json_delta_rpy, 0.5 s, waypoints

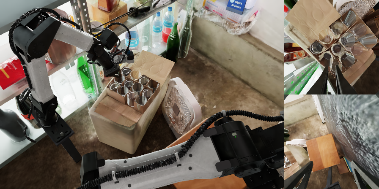R 286 -391 410, 50 -22 -83, -42 -91 -1, 94. L 357 234 128, 36 -19 -92, -46 -89 0, 18. Camera -32 -327 960, 39 40 -83, 72 -69 0

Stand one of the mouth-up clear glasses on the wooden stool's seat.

{"right": {"position": {"x": 0.1, "y": 0.1, "z": 0.0}, "rotation": {"roll": 0.0, "pitch": -0.1, "yaw": 0.0}}, "left": {"position": {"x": 1.8, "y": -7.1, "z": -20.1}, "rotation": {"roll": -1.2, "pitch": -0.7, "yaw": -2.1}, "grip": 0.19}}
